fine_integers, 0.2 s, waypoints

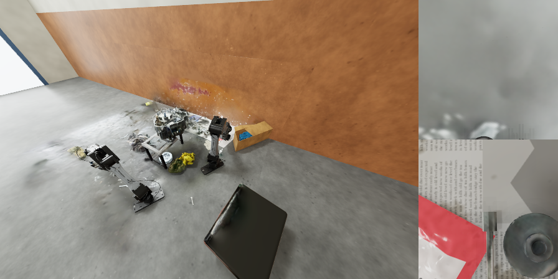R 211 -561 17, 24 -42 -88, -88 -48 -1, 3. L 412 468 20, -2 0 -100, 90 -44 -1, 39. Camera -491 77 903, 61 -38 -69, -52 -85 0
21066,-56096,1708,24268,-14392,6295,347,41194,46834,1971,-26647,-16528,224,3859

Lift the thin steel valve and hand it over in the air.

21113,-56232,3558,23948,-14202,6873,0,41605,46999,4309,-26731,-16567,-605,3960
